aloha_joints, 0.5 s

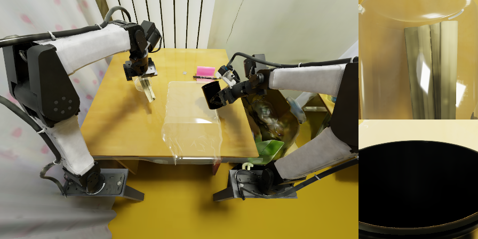R joints 8 94 55 -22 -34 -26, 354 -164 93, 33 62 -72, 72 -65 -23, 76. L joints -26 110 98 -61 -22 -44, 415 177 154, 41 23 -88, 37 -93 -6, 77. Camera -79 3 567, 55 1 -84, 1 -100 0
[-0.458, 1.928, 1.711, -1.063, -0.384, -0.760, 0.84, 0.137, 1.644, 0.963, -0.384, -0.593, -0.447, 0.83]

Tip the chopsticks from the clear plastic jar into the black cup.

[-0.419, 1.913, 1.644, -0.868, -0.201, -1.311, 0.79, 0.249, 1.707, 1.176, -0.690, -0.462, -0.505, 0.77]
